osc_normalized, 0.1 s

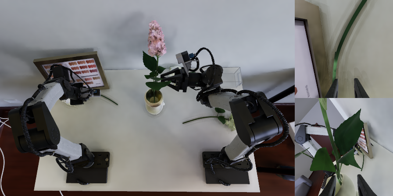R 310 -37 218, 3 100 6, 79 1 -61, 35. L 306 345 26, 18 -20 -96, -98 -5 -18, 25. Camera -4 -2 910, 32 4 -95, 0 -100 -4

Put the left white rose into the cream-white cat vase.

[-0.024, 0.000, 0.009, -0.034, -0.016, -0.003, 0.23, 0.000, 0.000, 0.000, 0.001, -0.003, 0.001, 0.47]
